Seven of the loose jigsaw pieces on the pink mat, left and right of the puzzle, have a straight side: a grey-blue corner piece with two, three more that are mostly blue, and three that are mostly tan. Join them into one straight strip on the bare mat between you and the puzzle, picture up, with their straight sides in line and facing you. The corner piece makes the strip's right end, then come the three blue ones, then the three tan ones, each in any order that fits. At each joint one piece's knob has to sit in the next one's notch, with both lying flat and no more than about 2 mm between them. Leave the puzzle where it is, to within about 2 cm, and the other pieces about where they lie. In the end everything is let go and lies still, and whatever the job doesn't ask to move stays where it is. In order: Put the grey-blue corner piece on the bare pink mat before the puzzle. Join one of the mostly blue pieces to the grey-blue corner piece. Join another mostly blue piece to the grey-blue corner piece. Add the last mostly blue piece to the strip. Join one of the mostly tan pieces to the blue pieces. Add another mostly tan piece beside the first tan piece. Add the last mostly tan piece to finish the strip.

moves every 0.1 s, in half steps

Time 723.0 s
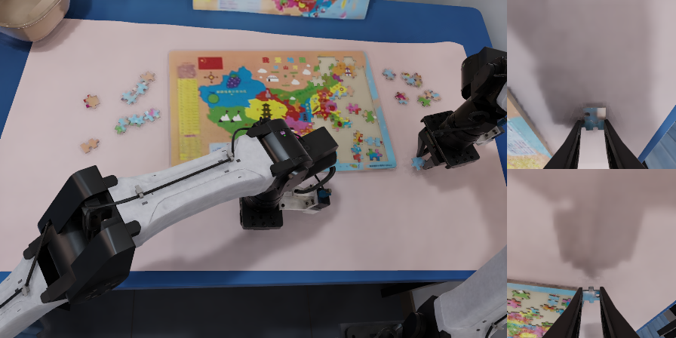C565 R607667331499600499529499404025 L523675304499600500504500400032

hold
R477488493500484500500 L500498500498500500514
R456474486500468500500 L500496500498500500509
R460474487502424500500 L500492500500500498517
R474472490504386501500 L500490500500500498511
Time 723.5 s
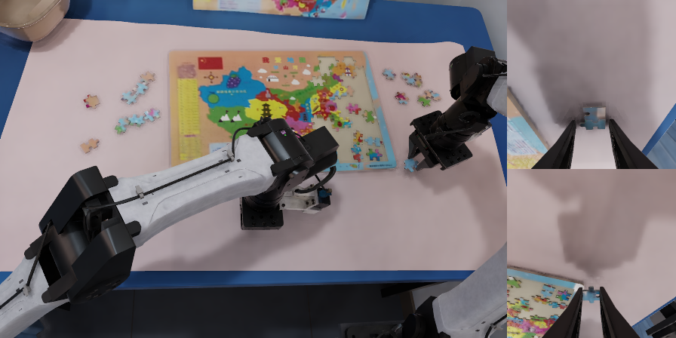C565 R602667330499600497548498412025 L523675304499600500504500400050

R493476494506358501500 L500472500500500498507
R497482493504344501500 L500454500
R472478486503366503500 L497434497
R447472480503392503500 L489426494
R428470474503416503500 L457444491498484502500
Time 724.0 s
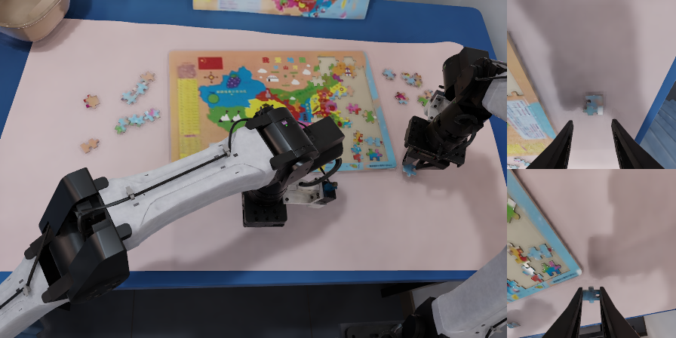C565 R598666328499600497595500470025 L522668304499600500505500400053

R416472473505428503500 L434454494498468502500
R418480472505436505500 L418456499500454498500
R420484472505442505500 L427448515506446489500
R420486474505444505500 L435450527512440484500
R419486478507444506500 L437460527512440484500
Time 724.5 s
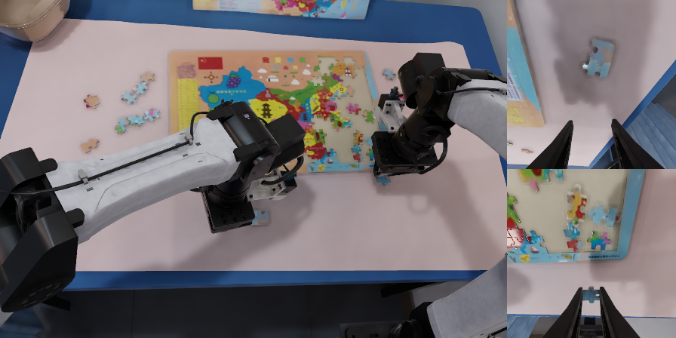C565 R582665322500600496600501510025 L505666301493600496531498405053

R419486478507444508500 L436470523511440486500
R419486478507446508500 L435472518511442488500
R416488480506446510500 L435472518511440488500
R414488479508446510500 L432472520511440488500
R414488479508446512500 L430472520511440488500
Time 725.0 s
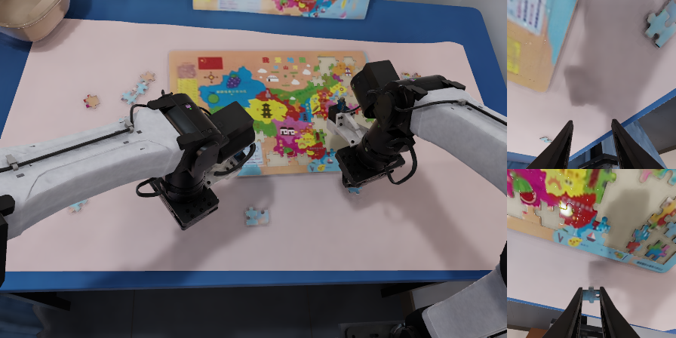C565 R567665317500600495590502543025 L489665302494600496563500422053

R415486477508446512500 L428474519511442488500
R415486477508446512500 L427476517510442490500
R413488477506446511500 L427478515510442490500
R413488475506446511500 L428478513510442490500
R413488477506448511500 L426480512510442492500
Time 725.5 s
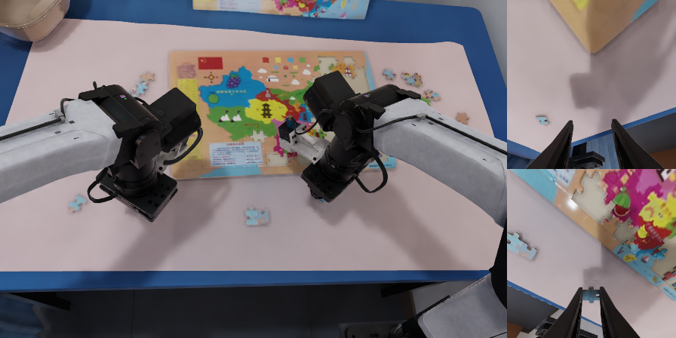C565 R551665312499600497570503572025 L472665303496600496587502450053

R413490479506448511500 L426482512510442492500
R412490481504448511500 L424484512510442492500
R409492484504446511500 L422488512508442493500
R407494484504446511500 L422490512508444493500
R408496480504446511500 L426500510510444494500
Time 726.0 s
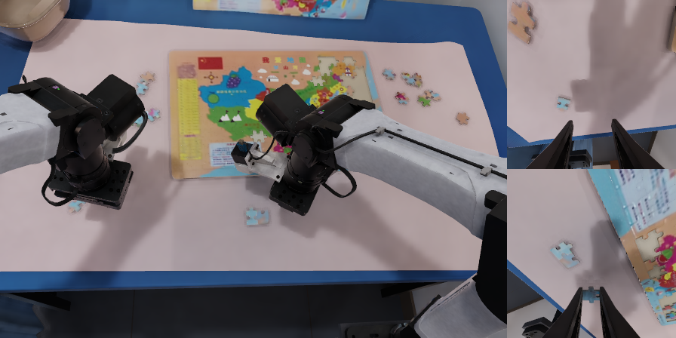C565 R536666307497600498542503591025 L456665305497600496599502485053

R408496480502446511500 L427508507509444496500
R406496479502446511500 L437522507509444496500
R406496479502446511500 L445532510509444496500
R413500477502446511500 L467520511511420496500
R421500479502452511500 L485504513513404497500
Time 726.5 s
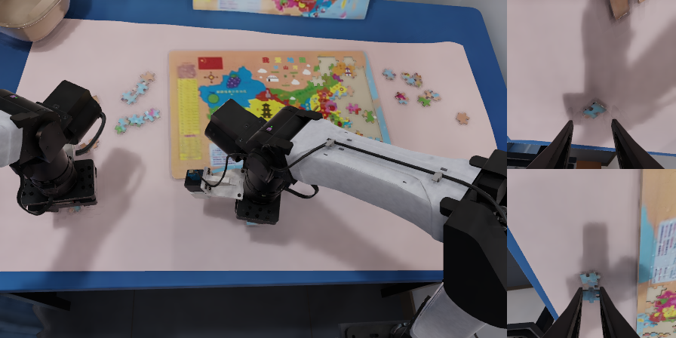C565 R520667303496600499510502600025 L444672304498600495597504524053

R434502484500460510500 L499492514513402497500
R447506488500474510500 L500490510511396498500
R455510490498484508500 L497490503509398498500
R461512491498492508500 L496490501506404499500
R465510492498494508500 L496490499506418499500
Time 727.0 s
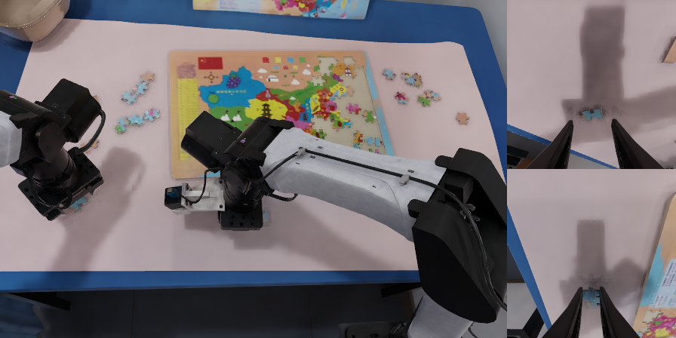C565 R513670301495600499496501600025 L445672305499600497568503574053

R472504496498496508500 L496488499506446499500
R478502497498498508500 L496490499506468499500
R482504498497498505500 L494490499505482497500
R484506497497498505500 L494490499505490497500
R487508495 L494488499504494499500
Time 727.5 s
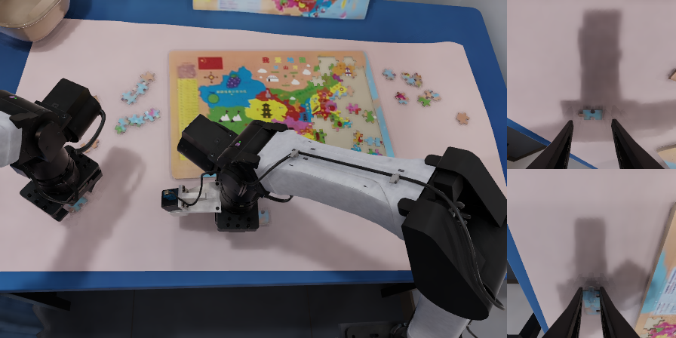C565 R512671301495600499496501600025 L445672305500600497553503584053

R489506495 L495490497504496499500
R489508494 L494490499
R493510492 L494492499
R496510491 L496496501
R496508491
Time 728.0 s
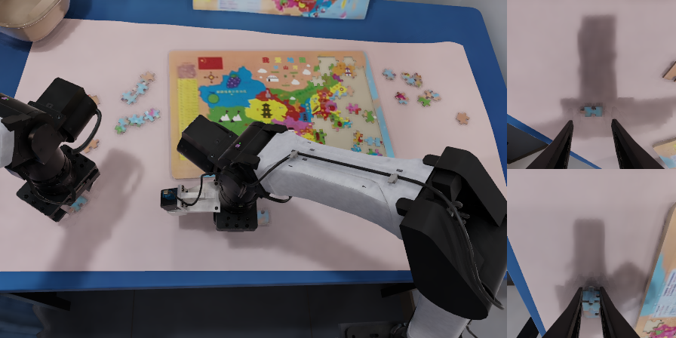C565 R512672302494600500496500600025 L445670305501600499552500585053

R494506490
R496506491
R496506491
R496506491
R495504493
R497502495
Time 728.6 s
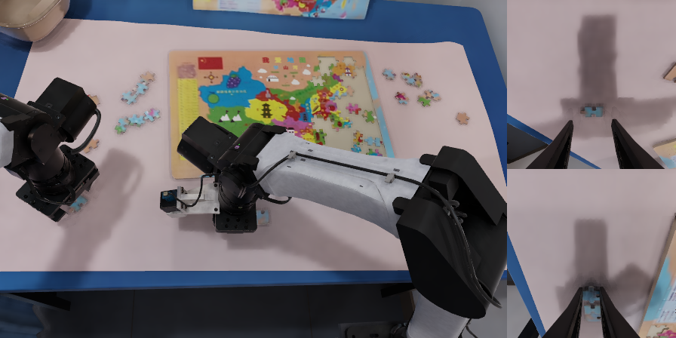C565 R511673301493600498495502600025 L444670305501600499552500585053

hold
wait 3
R502502502502500498500
R501504504505500497500
R505504505505500495500
R507502506505500495500
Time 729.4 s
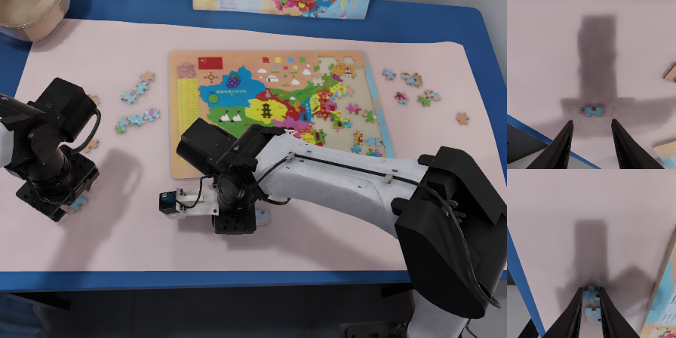C565 R511673300492600498495502600025 L444670305501600499552500585053

R511502506506500493500
R515502507504502491500
R517502508504500491500
R519500506505500489500
R521500509505500489500 L496502501
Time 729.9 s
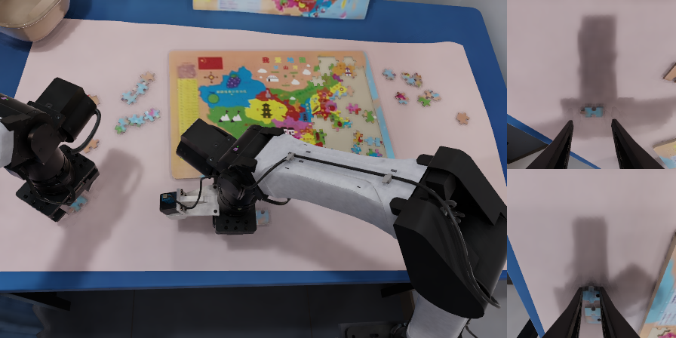C565 R511674301493600498494501600025 L444670305501600499552500585053

R523500507505502487500 L491504502500496500500
R523500507505502487500 L491512502
R521500509505502489500 L496518501
R517498508504502491500 L502520502
R517498508506502491500 L503522505
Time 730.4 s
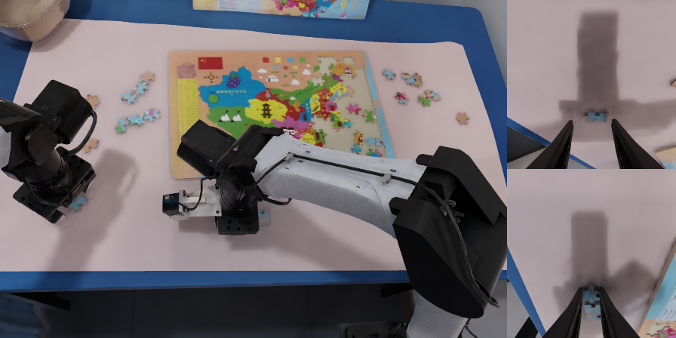C565 R513674301497600499494501600025 L443672305500600499551501586053

R515498507504502491500 L503520505
R517498508506500491500 L503522503
R519498508506500489500 L503524503
R517498508506500491500 L502522502
R515498507504500493500 L502518502
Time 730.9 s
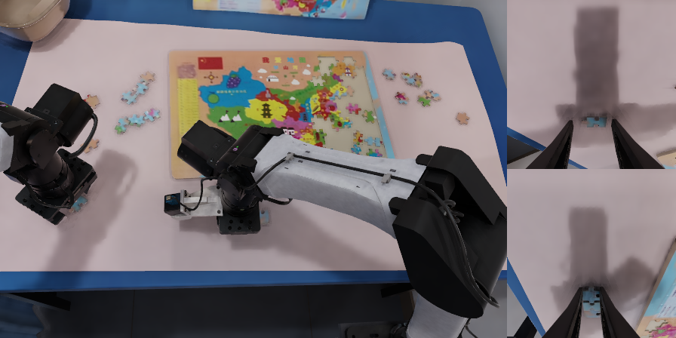C565 R514674301499600500494499600025 L443674305501600500551500586053

R513498505504500493500 L502514502
R513498505504502493500 L502512502
R513498505504502493500 L502512500
R511498505503502495500 L502512500
R509498504 L502510500
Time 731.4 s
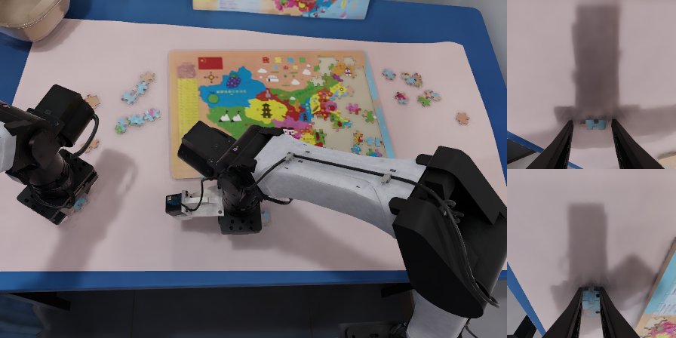C565 R515674302501600501494499600025 L443675305501600500551500586053

R507498504 L502506500
R503498503 L502506500
L502506500
L502506500
L502506500
L502506500
L502506500
L502506500
L502506500
L502506500
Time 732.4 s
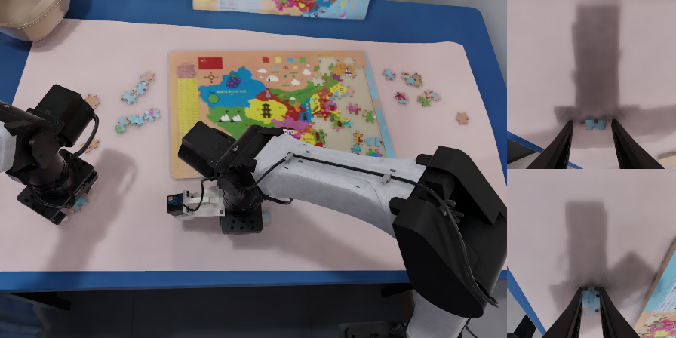C565 R516674302502600502494498600025 L443675305501600500551500586053

R500494500500500500514 L500502500500500500473
R500492500500500500509 L500496500500500500473
R500488500500500500517 L502496500500500500486
R498486502500500500511 L502496502500500500495
R496470501502500502507 L502474502500500500495
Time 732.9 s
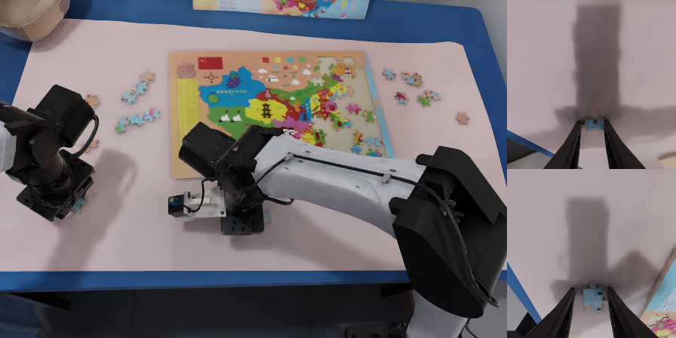C565 R517674301503600501495499600046 L443675305500600499551501586032

R493452505 L502454502500500500495
R495432503 L500444500500500500505
R500416500503500505500 L499442496
R526424512505512505500 L498442491
R550440523503524505500 L496442489
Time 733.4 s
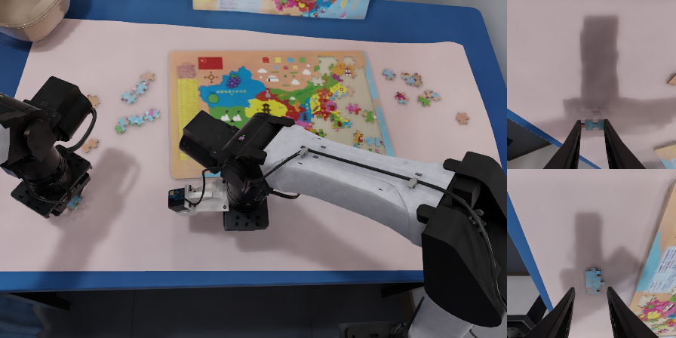C565 R518665302503600501497499600046 L443669305500600497551503586032

R570462536503534503500 L511448496504508499500
R582478538502540500500 L523458499505516497500
R580488536502538500500 L534464503505522497500
R576488535503538503500 L540468503505526497500
R573486539505538503500 L530472504502544498500
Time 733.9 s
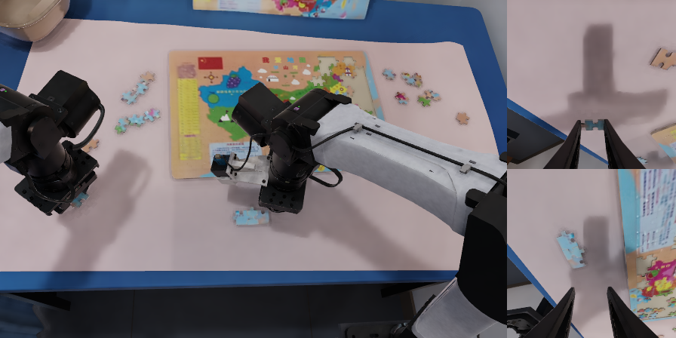C565 R534663309504600499523500597046 L447665305500600499559501581032

R571486542507538504500 L516480501500560498500
R568486546509538504500 L506486499500572500500
R570488546509538504500 L503488497500580500500
R572488546509538504500 L504488499500584500500
R572488546511538505500 L504488499500586500500
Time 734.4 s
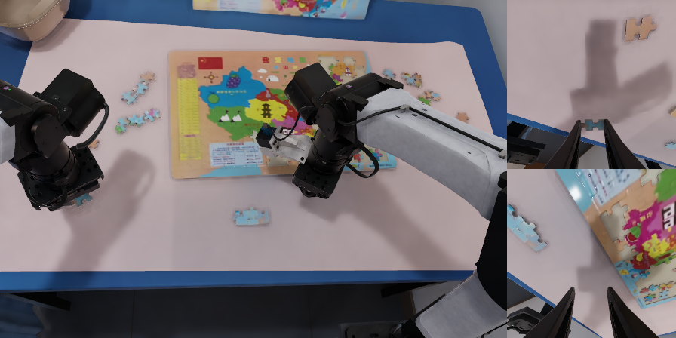C565 R550663316504600499548499588046 L448664305500600499586500551032

R570488546511536505500 L504488499500588500500
R570488546511536505500 L504488501500588500500
R571488548510536502500 L504486501500590498500
R571488548510538502500 L506486501500590498500
R571488550510538502500 L505486503502590498500
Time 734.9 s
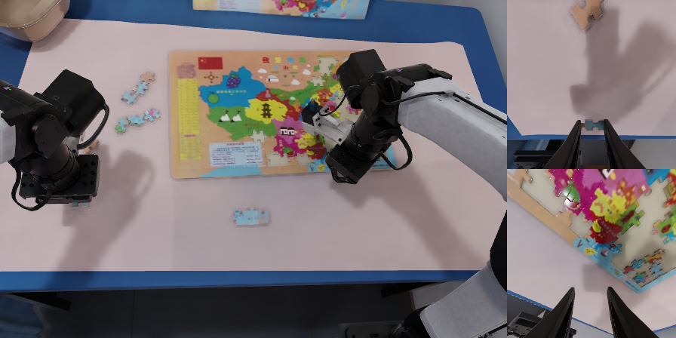C565 R566663323503600499569498572046 L447665305500600498600500502032

R570488554510538502500 L505486503502588498500
R569490558510538502500 L532486505502580498500
R569494558508538502500 L556486504503572497500
R572498555508538502500 L579488505503566497500
R572498555508538502500 L583490504503562497500
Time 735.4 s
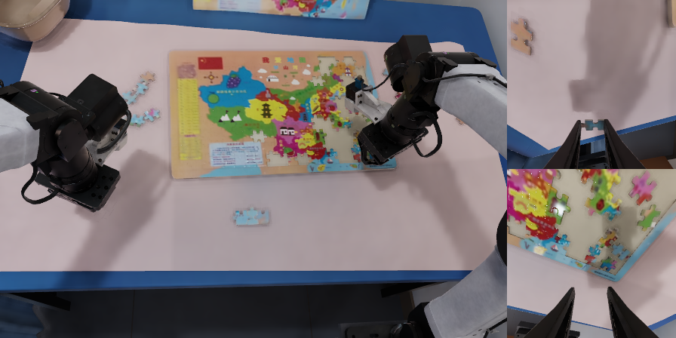C565 R581662331503600502586497551046 L455665305499600498590500457032

R572498553508538502500 L584492502501558496500
R572498555508538502500 L582494501501554496500
R572498555506538501500 L580494499501554496500
R574498553506538501500 L580494497501554496500
R575498551505538503500 L582492498501554496500
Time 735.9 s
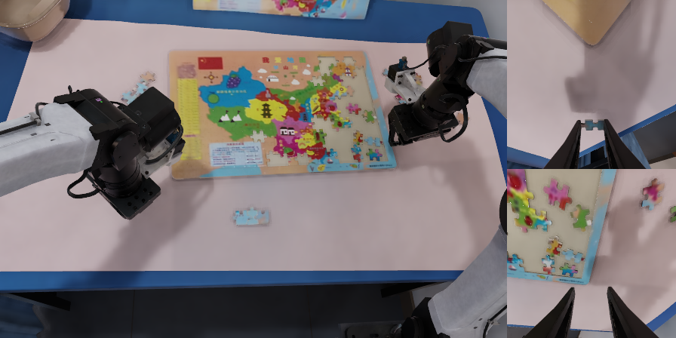C565 R597662341504600504596495527046 L471667304498600498571500429032

R574498547503538503500 L582492498501554496500
R574500545503540503500 L582494498501554496500
R574500545503540503500 L581494495501554496500
R575500543503540503500 L581496495501554496500
R575500543503540503500 L581496495499554496500
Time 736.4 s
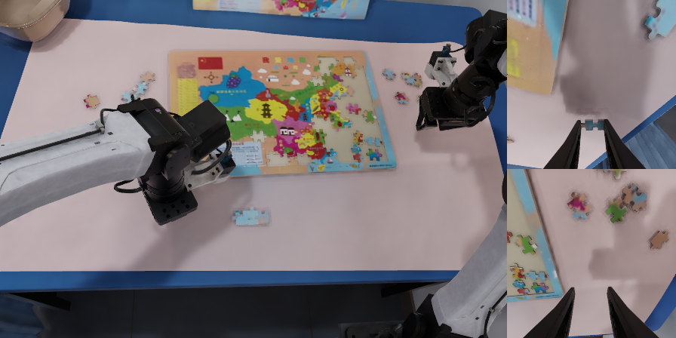C565 R613662349505600505600495501046 L486669304499600499544500410032

R574502545503540503500 L581498495499556496500
R573502542503540505500 L581500493498556498500
R573504541503540505500 L577504492498556498500
R572506538501540504500 L575508492498556498500
R546506524501528506500 L551504493498540498500
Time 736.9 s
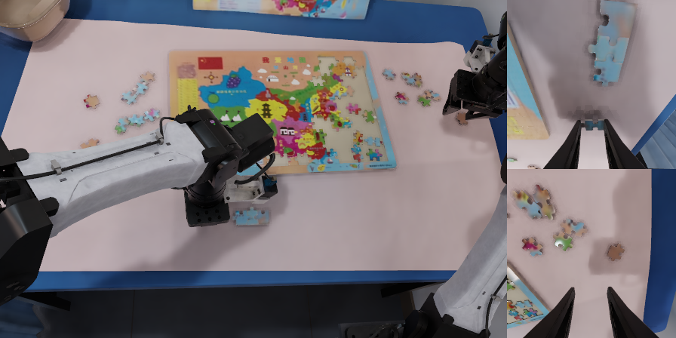C565 R629663358506600506597496475046 L501673304499600500513500401032

R538512523501526506500 L542502495498526498500
R533514517499524506500 L534500495498514498500
R538514525501524504500 L539500498499508496500
R531514519501520504500 L532498495499506496500
R525516509501518504500 L526496491
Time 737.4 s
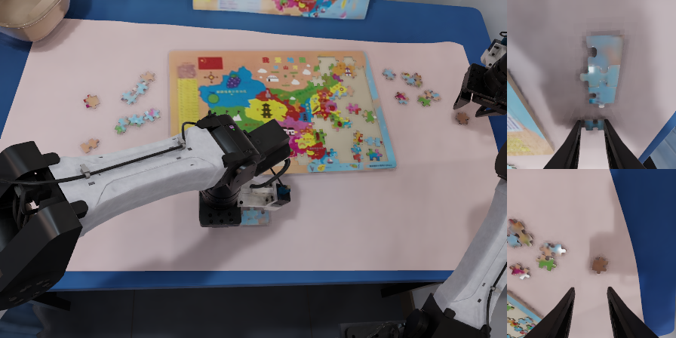C565 R636665361505600505592497462046 L506675304498600501505501400032

R518516510501514504500 L522494493
R515518514503514505500 L522496493
R517518516503512503500 L520496492
R515518514503512503500 L518496492
R517516514503510503500 L520496492
